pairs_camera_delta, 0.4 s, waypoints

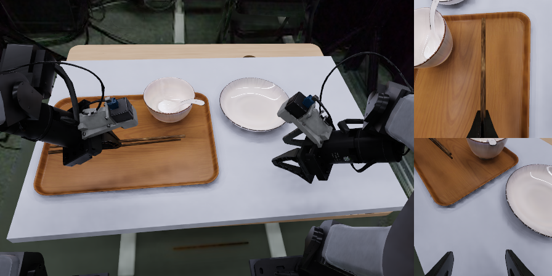R 151 24 571, -68 9 73, 49 -68 54, 60. L -178 11 562, 52 25 82, 22 89 -41, 4. Camera 550, 5 -59 -80

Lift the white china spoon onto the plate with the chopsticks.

R: position x=+165 y=-30 z=+3 rotation rx=+5.3 ry=+9.2 rz=+20.3 grip=+1 | L: position x=+105 y=-31 z=-29 rotation rx=+11.1 ry=-16.2 rz=-19.7 grip=-4
